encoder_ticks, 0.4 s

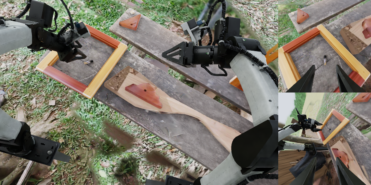R joints 15 111 102 -57 -57 -2, 385 -66 230, 0 86 -50, 49 -44 -75, 48. L joints 7 95 58 -25 37 48, 382 253 95, 44 -55 -71, -78 -63 1, 50. Camera -5 17 712, 43 -5 -90, 26 -95 17
2214,3314,3209,1397,1405,2024,48,2125,3131,2709,1764,2468,2592,50

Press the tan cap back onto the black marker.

done
